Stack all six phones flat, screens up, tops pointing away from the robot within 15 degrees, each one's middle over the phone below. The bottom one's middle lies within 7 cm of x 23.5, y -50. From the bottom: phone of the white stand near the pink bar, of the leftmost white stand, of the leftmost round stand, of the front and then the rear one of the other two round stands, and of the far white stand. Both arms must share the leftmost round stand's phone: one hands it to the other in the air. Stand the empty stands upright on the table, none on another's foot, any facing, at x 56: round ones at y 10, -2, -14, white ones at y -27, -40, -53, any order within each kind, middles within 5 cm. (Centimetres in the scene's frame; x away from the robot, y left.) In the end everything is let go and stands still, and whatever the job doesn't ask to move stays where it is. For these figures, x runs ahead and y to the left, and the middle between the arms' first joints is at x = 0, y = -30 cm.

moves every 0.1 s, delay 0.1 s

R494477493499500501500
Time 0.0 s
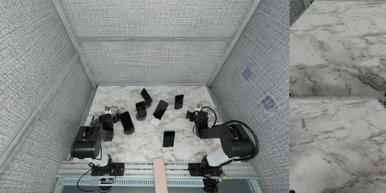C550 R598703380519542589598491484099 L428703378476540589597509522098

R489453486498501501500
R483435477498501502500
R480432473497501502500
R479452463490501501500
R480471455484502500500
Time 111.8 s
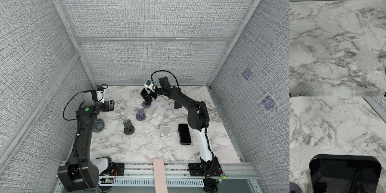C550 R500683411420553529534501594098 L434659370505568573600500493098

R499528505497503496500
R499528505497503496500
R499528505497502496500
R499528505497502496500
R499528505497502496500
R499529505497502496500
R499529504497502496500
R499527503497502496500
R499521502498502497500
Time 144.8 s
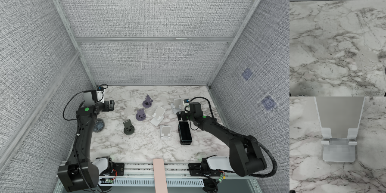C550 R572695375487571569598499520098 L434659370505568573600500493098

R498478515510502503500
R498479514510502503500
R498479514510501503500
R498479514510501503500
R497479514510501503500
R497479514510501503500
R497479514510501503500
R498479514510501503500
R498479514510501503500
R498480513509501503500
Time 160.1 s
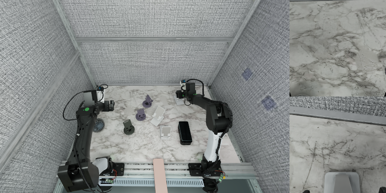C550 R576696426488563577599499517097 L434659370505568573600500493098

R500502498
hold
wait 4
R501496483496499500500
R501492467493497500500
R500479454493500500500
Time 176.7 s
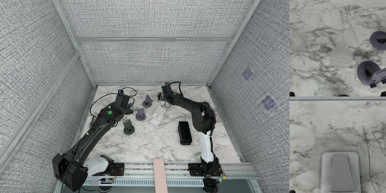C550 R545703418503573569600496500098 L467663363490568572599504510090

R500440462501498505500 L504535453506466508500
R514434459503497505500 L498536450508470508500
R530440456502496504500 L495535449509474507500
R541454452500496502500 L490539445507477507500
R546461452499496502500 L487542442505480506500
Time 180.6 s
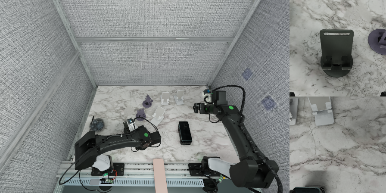C550 R593667365499579561600500502098 L477686334463565566588501548090

R496490499503498500500
R497491499503499500500 L492504513
R497491499503499500500 L484508525
R497491499503499500500 L484510526
R497491499503499500500 L486514527501503502500
R497491499503499500500 L492516527501505502500
R496491499503499500500 L491516528501505502500
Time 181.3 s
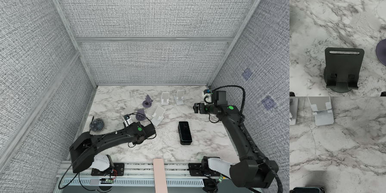C550 R593668365499579561600500502098 L469689342460566564586502551090

R497491499503499500500 L496510521502504501500
R497491499503499500500 L500509518502505500500
R498491499503499500500 L501510515502504499500
R498491499503499500500 L498512514502503499500
R498491499503499500500 L499511512501503499500
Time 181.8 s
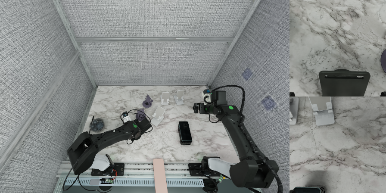C550 R593668365498579561600500502098 L466693349460565565587504550090

R498491499503499500500 L501510511501503499500
R498491500503499500500 L502509510501503498500
R498492500503499500500 L501510509
R499493500 L501511509
R499495501 L501510508
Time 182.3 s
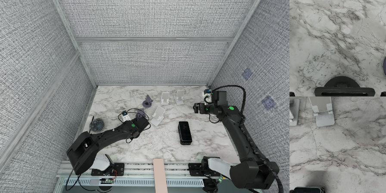C550 R593667365498578562600500502098 L464695352461565565587504549090

R499495501 L503508506
R499495501 L504507504
R499495501 L504507502
R499495501 L503507502
R499495501 L502507501
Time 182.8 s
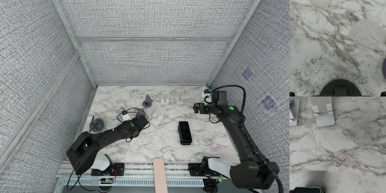C550 R593666365498578562600500502098 L465695353462565566588503548090

R499495501 L502507501
R499495501 L502507501
R499496501 L502506501
R499497501 L502506501
R499497501 L502505501
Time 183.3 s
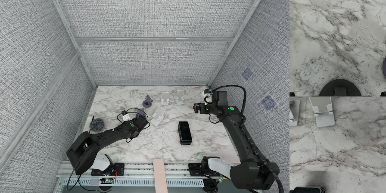C550 R593666365498578563600500503098 L465695353462565566588503548090

R499497501 L502505501
R499497501 L502505501
R499497501 L502505501
R499498501 L501504501
R499497502 L501505501
R499498501 L501504501
R499498501 L502504500
R499498501 L502505500
R499498502 L502505500
R499498501 L502504500
R499498502 L501505500500500500460
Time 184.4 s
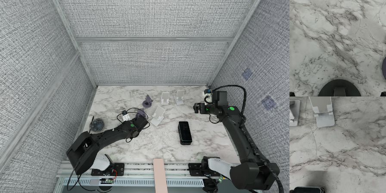C550 R593666365498578563600500503098 L465695353463565566588502548090

R499498501 L502505500500500500460
R499498501 L502504500500500500460
R499498501 L501504500500500500460
R499498502 L502504500500500500460
R499498501 L501505500500500500460
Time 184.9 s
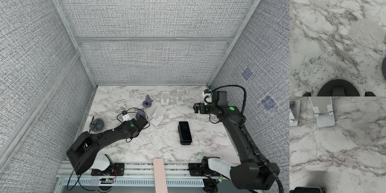C550 R593666365498578563600500503098 L465695353463565566588502547057

R500498502 L501504500
R500498501 L501505500
R500498502 L501505500
R500498501 L502504500
R500498501 L502492502502500500490
R500498501 L502480505503499500490
R500498502 L502468504503499500490
R500498502 L503457505504499500490
R500498501 L501470502503500499490
R500498501 L498488497500500500490
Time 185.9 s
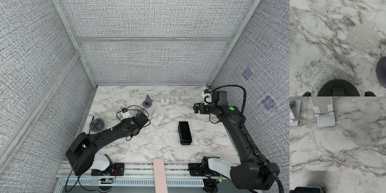C550 R593666365498578563600500503098 L466686354463565567588501548057

R500498501 L497500496
R500498501 L499501498
R500498502
R500498501
R500498501
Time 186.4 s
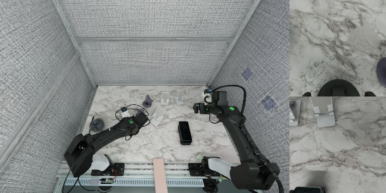C550 R593666365498578563600500503098 L465687353462565566588503547057

R500498501
R500498501
R500498501
R500498501
hold
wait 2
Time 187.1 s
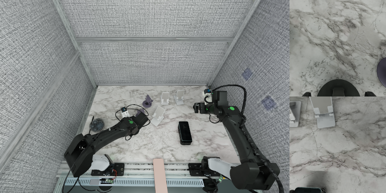C550 R593665365498577563600500503098 L465686353462565566588503548057

hold
hold
hold
hold
L490499521502503498490
L480498542503505497490
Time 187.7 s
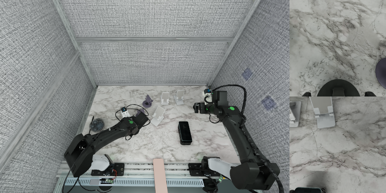C550 R593665365498577563600500503098 L463687356463565566588501548057

L472493563504509497490
L476486573505514497490
L481483576506519498490
L483485576506522500490
L483481577508523500490
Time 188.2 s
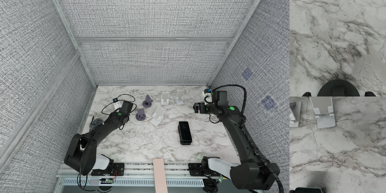C550 R593665365498577563600500503098 L447688379468566567590499544057

L482476578509524500490
L480473578510525500490
L479473577511525501490
L479479571508526501490
L479486566505527501490
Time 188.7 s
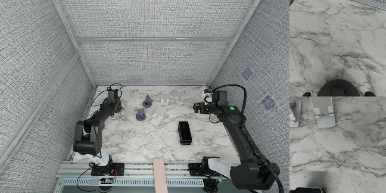C550 R593665365498577563600500503098 L433687404482566573597498526057

L478485565505527501490
L477483565506527501490
L480488560506527501490
L482494555506526501490
L494509536506521501490
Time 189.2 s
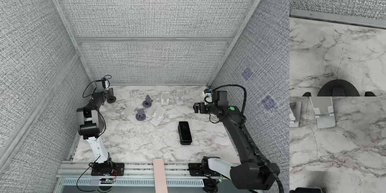C550 R593665365498577563600500503098 L420687426497565576600498506057

L503520521506516501490
L510517510506511501490
L508509510508507501490
L507499511508505501490
L505496510507505500490
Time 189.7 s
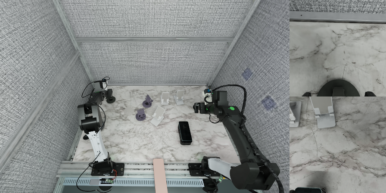C550 R593665365498577563600500503098 L419695429503565576600498498057

L499499503502502502490
L494501496498500503490
L495501496498500503490
L497501497
L499500497
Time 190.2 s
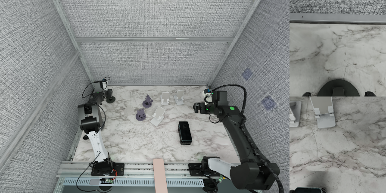C550 R593665365498577563600500503098 L419695429502565576600499498057

L499500497
L499500497
L500500497
L500500497
L500500498
L500500498
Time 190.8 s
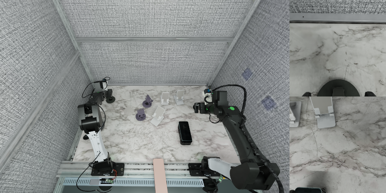C550 R593665365498577563600500503098 L418695429501565576600501498057

L500500498
L500500498
L500500498
L500500498
L500500498499501500534
L500500498500501500534
L500499499500500500529
L499494503503501500500
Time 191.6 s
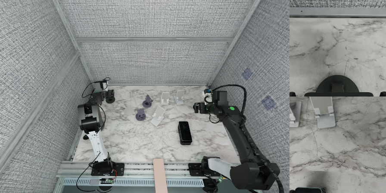C550 R593665365498577563600500503098 L419697427501569573600500498089

L499493504504501500500
L499491506505501500500
L499491506505501501500
L499491506505501501500
L499491506505501500500
L503484495504502499500
L506476484503504497500
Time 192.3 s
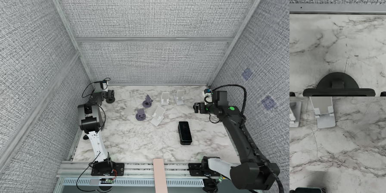C550 R593665365498577563600500503098 L419698426501569572600500498089

L511466474503501498500
L515452471505499499500
L528446473509496500500
L539449475512493501500
L552468468507492500500
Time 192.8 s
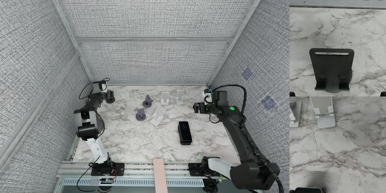C550 R593665365498577563600500503098 L428686411499570572600501500089

L553482462503491500500
L547486461503489500500
L543487461504487500500
L541487462505486500500
L541488463506485500500
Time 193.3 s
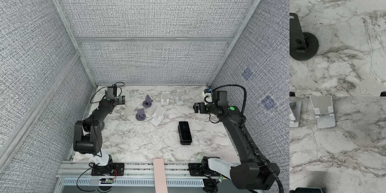C550 R593665365498577563600500503098 L451683393493571570600504506089

L540491463506485500500
L539494462506484500500
L539495465506483500500
L541495468507483500500
L540498467507483500500
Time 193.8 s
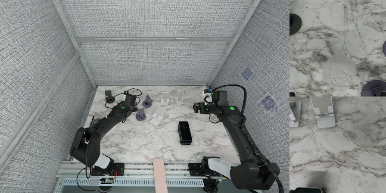C550 R593665365498577563600500503098 L471683378486569571599507514089

L539500467507482500500
L539504467508482500500
L539506467508483501500
L538509465508484501500
L538510466508484500500
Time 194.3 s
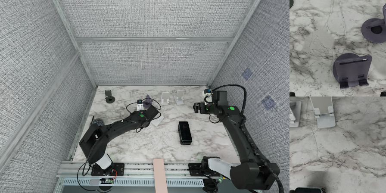C550 R593665365498577563600500503098 L494686361476566571597509525089

L521506478507486500500
L503502490506489500500
L492498499504492497500
L495496504502494493500
L498496503502497494500
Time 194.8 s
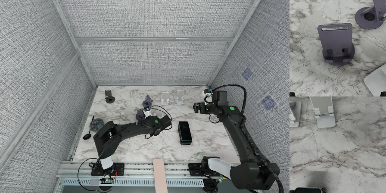C550 R593665365498577563600500503098 L499689356471565571595507532089

L499496502502498495500
L500496501502498495500
L500498501501498496500
L500498501501499496500
L500498501501499496500
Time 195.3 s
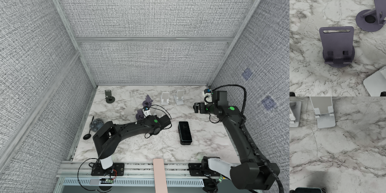C550 R593665365498577563600500503098 L498688356472565571594506533089

L500499501501499496500
L499499501501499497500
L499499500501499497500
L499499500501499497500
L493502514501499497500
L487505527501499497500
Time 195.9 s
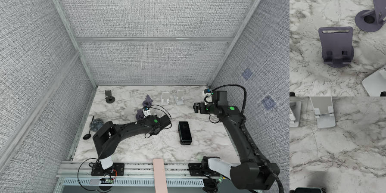C550 R593665365498577563600500503098 L498688358472565571594504533089

L486506529501499497500
L488509532
L494510530501502497500
L495511529501503498500
L498510521501503498500
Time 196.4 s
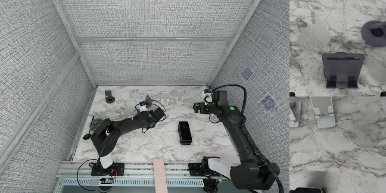C550 R593665365498577563600500503098 L491690369471565570593502536089

L500514517500503499500
L502517514
L500518515
L499519513
L499517511
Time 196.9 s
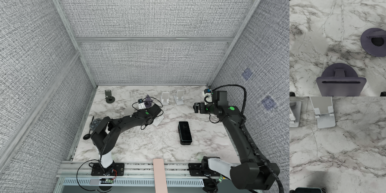C550 R593665365498577563600500503098 L490693375472565571594502535089

L500515510
L500515510
L500515510
L500516509
L500514506
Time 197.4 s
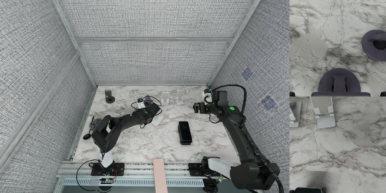C550 R593665365498577563600500503098 L489695378472565571594502535089

L501512504
L502510502
L502509502
L501510502
L501510502
L501509502
L501510502
L501510502
L501510502
L501510502
L501510502
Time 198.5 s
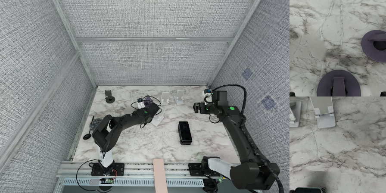C550 R593665365498577563600500503098 L489695378473565571594502534089

L501509501
L500505501
hold
hold
hold
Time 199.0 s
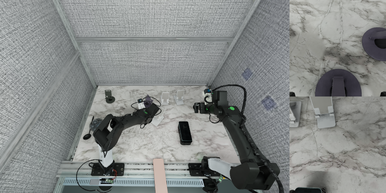C550 R593665365498577563600500503098 L490698379473565571594502534089

hold
hold
L500500500501500500460
L500500500501500500460
L500499500500500500460
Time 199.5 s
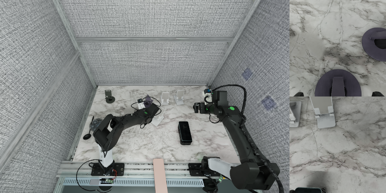C550 R593665365498577563600500503098 L490698379473565571594502534056

L500499500500500500460
L500499500500500500460
L500499500500500500460
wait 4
L501480501503499499490
L501460503506498498490
L500449503505498498490
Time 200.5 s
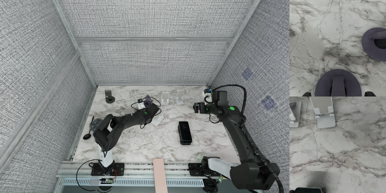C550 R593665365498577563600500503098 L489698379473565571594503534056

L500438503506498497490
L499459501504499498490
L498487497500500500490
L497502496
L497503497
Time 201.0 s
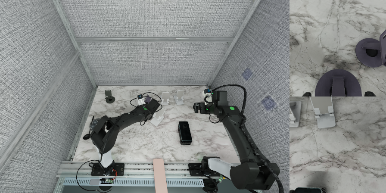C550 R593665365498577563600500503098 L490688379474565572594500534056

L498501498
L498500498
L498500499
L498500499
L498499499
L498499499
L499499499
L498499499
L499499499
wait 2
L483494518502503500490
L467488536504506498490
L455491552504509498490
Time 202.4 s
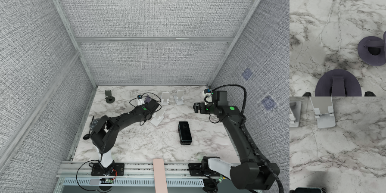C550 R593665365498577563600500503098 L485690382474566570594503533056

L456487560505513497490
L467474566509517495490
L474465570511520495490
L474466570511520497490
L473468572512520498490
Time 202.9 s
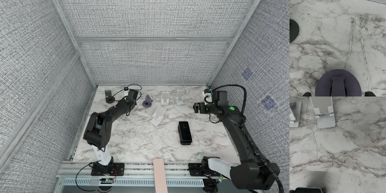C550 R593665365498577563600500503098 L460688407483567573597500523056

L473477567511520499490
L472483563510520499490
L486502544507516499490
L498517527506513499490
L511515515506509499490
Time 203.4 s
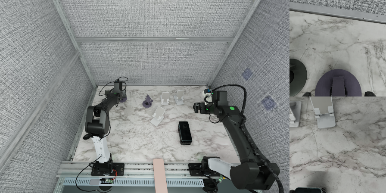C550 R593665365498577563600500503098 L445693422491567574599500512056

L515509511507506499490
L512497512508504498490
L511491511508503498490
L506496506504501500490
L502500501501500501490
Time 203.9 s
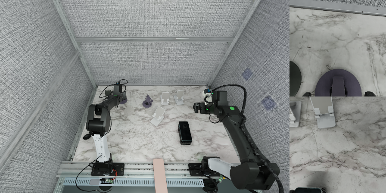C550 R593665365498577563600500503098 L447698422494567574600500509056

L502500501
L502500501
L503500501
L503500501
L503500502
L503500502
L502500502
L502500501
L503500502
L503500502
L502500502
L502500502
L502500502
L502500502501500500534
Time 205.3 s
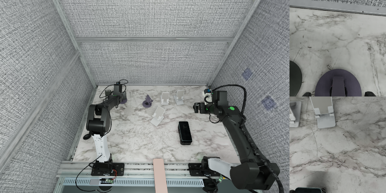C550 R593665365498577563600500503098 L447698422493567574600501509056

L502500502501500500534
L502500502501500500530
L502499502
L502499502
L502498502
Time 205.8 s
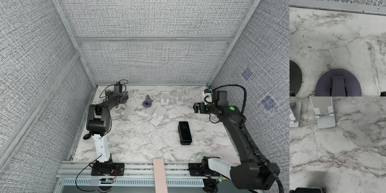C550 R593665365498577563600500503098 L447698422493567574600501509089

L502498502
L501499502
L501499502
L505488491
L508476480500500498500
L518467470501502494500
L527452468505504491500
L542452472512504484500
L555464476516504479500
